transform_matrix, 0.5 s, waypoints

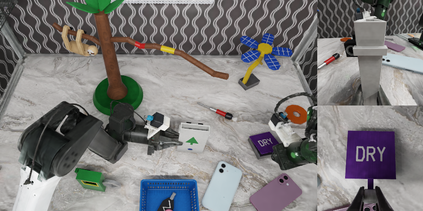R 282 -351 49, 30 9 -95, 27 -96 -1, 18. L 329 -62 59, -12 -99 -8, -99 12 0, 20. Camera 0 4 714, 57 0 -82, 0 -100 1
right matrix: 0.915 0.269 0.300 0.282 0.254 -0.963 0.089 -0.351 0.313 -0.005 -0.950 0.049; gripper: 0.018
left matrix: -0.011 -0.993 -0.116 0.329 -0.075 0.116 -0.990 -0.062 0.997 -0.002 -0.075 0.059; gripper: 0.020

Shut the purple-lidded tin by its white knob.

right matrix: 0.902 0.270 0.336 0.284 0.255 -0.963 0.088 -0.355 0.347 0.006 -0.938 0.035; gripper: 0.004
left matrix: -0.007 -0.993 -0.117 0.329 -0.082 0.117 -0.990 -0.061 0.997 0.003 -0.083 0.059; gripper: 0.000
